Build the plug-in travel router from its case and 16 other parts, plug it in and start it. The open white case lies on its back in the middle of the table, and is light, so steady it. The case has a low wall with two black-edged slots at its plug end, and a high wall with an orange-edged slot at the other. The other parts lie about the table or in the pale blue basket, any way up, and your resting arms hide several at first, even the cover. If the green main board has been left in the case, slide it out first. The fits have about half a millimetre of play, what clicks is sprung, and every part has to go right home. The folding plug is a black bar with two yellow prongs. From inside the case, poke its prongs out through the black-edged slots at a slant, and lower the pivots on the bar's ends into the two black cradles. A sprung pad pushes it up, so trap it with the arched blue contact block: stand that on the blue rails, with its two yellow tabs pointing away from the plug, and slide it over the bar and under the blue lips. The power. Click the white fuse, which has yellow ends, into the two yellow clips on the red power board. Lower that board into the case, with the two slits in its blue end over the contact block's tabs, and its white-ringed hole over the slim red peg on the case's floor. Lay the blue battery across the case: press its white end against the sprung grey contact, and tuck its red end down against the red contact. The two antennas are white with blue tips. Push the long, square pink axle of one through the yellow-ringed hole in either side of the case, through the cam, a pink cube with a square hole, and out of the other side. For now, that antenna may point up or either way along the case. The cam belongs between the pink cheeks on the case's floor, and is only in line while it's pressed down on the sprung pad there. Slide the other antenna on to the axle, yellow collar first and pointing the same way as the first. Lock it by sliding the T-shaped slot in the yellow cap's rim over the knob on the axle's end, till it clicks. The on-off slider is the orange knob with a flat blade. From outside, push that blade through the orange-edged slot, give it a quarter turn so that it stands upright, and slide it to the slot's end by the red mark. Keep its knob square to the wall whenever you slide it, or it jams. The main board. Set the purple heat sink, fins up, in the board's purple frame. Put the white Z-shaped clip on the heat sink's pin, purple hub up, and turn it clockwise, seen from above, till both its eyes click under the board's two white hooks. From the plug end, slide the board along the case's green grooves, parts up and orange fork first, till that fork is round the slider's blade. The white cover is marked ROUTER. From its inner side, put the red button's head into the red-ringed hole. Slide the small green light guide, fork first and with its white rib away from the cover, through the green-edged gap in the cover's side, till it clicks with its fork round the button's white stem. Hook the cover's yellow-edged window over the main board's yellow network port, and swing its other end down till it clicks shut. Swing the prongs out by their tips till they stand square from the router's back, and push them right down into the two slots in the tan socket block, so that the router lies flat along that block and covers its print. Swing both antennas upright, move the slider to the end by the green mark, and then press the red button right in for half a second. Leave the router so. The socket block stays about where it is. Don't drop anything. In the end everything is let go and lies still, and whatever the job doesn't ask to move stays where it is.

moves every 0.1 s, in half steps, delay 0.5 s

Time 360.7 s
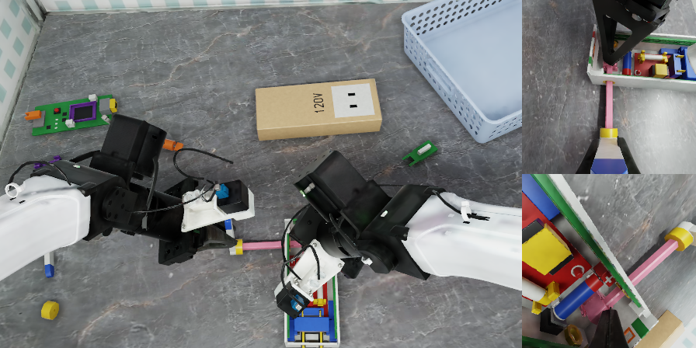C561 R499672312461588527425452546000 L473663310564576504507500400016

R491510490
R491510490
R491510490
R492510492 L498502500500502500500
R492508492 L500502502500502498500
R494508494498496500500 L500504504500504496500
R494506494 L502506504500506494500
R496506494 L506506506500506492500
R498504496500498498500 L508508506497506490500
R498504496 L510508507497508490500
